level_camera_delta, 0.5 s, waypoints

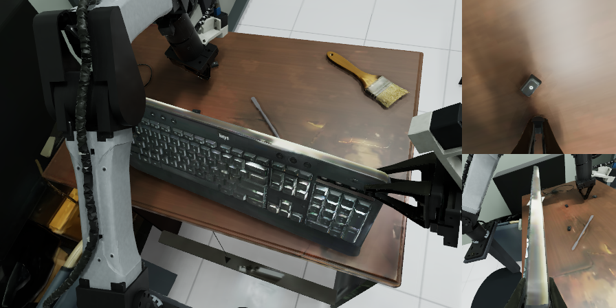R 116 401 159, -87 33 35, 44 23 87, 23. L -157 553 510, 9 99 11, 80 0 -59, 10. Camera 570, -15 87 47, 99 17 0

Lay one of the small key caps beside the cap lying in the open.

R500500500500500500489 L499500504503501498515
